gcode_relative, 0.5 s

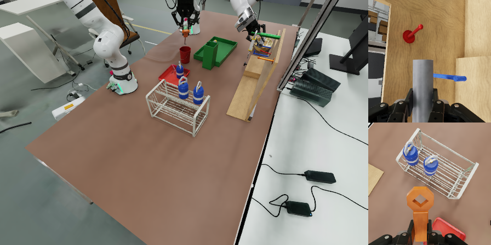R 410 -375 411, 13 -23 -96, -85 -53 1, 22. L 739 103 237, 77 -20 -61, -63 -8 -77, 31. Camera 814 -1087 757, -30 51 -80, 87 50 -1

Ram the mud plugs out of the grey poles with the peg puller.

T1 G91 G1 X0.0 Y0.0 Z0.0 A0.0 B0.0 C0.0 S0.3
T2 G91 G1 X25.9 Y11.2 Z-12.2 A2.5 B-1.9 C-0.2 S0.3
